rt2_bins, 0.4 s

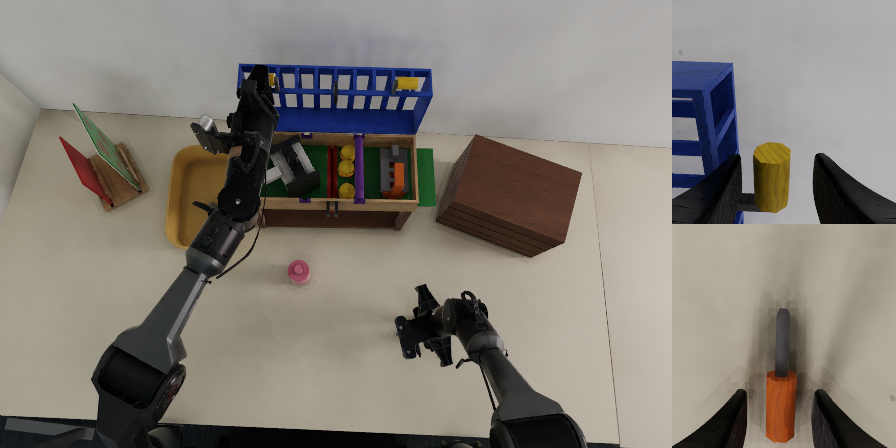R 257 -221 14, -5 12 -99, 95 32 -1, 35. L 609 114 379, 100 -6 -3, 4 1 100, 38. Camera 195 -3 1002, 28 -2 -96, 5 -100 3

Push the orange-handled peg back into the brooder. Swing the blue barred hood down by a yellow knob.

0 128 128 128 128 128 128 193 128 128 128 129 128 129 186
